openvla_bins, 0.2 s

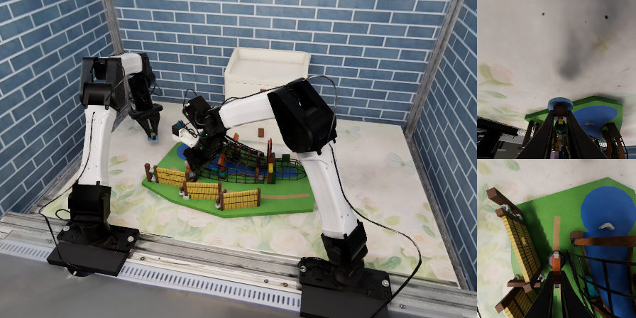R -131 22 991, -39 52 76, 60 -48 64, 10. L -301 -91 1149, 15 89 43, 79 -37 48, 19. Camera 704, 0 -79 -62

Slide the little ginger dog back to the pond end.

124 126 130 128 130 129 0 128 128 128 128 128 128 0
